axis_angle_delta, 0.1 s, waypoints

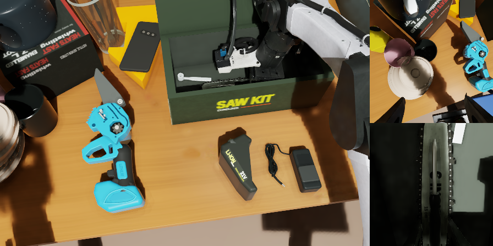R 461 -127 27, -1 22 -98, 100 8 1, 33. L 253 373 295, 45 -10 -89, -21 -98 1, 74. Camera -1 -1 711, 45 4 -89, 3 -100 -4

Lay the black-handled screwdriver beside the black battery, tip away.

right position: 0.1 -0.1 0.1; rotation: -0.58 -0.24 0.78 0.9; gripper: 2.2
left position: 0.1 0.0 0.1; rotation: 0.06 0.64 -0.76 0.3; gripper: 7.4
